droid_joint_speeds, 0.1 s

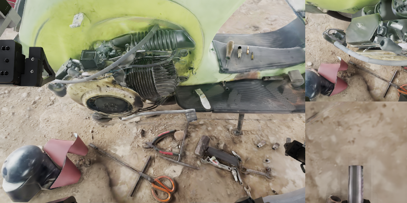R joints -68 148 75 9 -27 -30, 249 -612 40, 57 -18 -80, -49 -86 -16, 16. L joints 14 76 98 -85 7 11, 268 257 506, 45 0 -89, 1 -100 0, 92. Camera 55 0 755, 52 0 -86, 0 -100 0

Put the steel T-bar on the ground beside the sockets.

[0.02, 0.08, 0.04, 0.03, 0.05, -0.01, 0.99, 0.00, 0.00, 0.00, 0.00, 0.00, 0.00, 0.00]
